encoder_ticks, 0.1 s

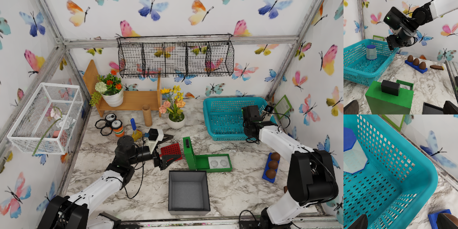R joints 9 94 65 -28 42 36, 395 -375 138, 45 -62 -64, -72 -68 14, 72. L joints -23 71 30 38 53 -4, 255 54 241, 25 -97 -4, -96 -26 9, 91. Camera -132 63 886, 65 -1 -76, -2 -100 -1
2147,3120,2786,1726,2528,2458,72,1788,2852,2392,2480,2649,2003,91

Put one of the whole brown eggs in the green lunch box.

2109,3008,2709,1652,2421,2399,72,1773,2782,2370,2312,2583,2018,91
